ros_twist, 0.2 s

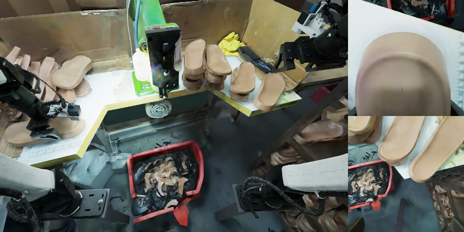R 273 -351 229, 42 0 -91, 2 -100 0, 94. L 232 390 22, 4 -15 -99, -100 -10 -2, 83. Camera -87 3 483, 62 -3 -79, -4 -100 1

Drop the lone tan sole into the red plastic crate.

right_twist: {linear: {x: 0.000, y: 0.000, z: 0.000}, angular: {x: 0.00, y: 0.00, z: 0.00}}
right_gripper: {position: 0.094}
left_twist: {linear: {x: -0.030, y: -0.062, z: 0.124}, angular: {x: 0.02, y: -0.03, z: 0.03}}
left_gripper: {position: 0.055}
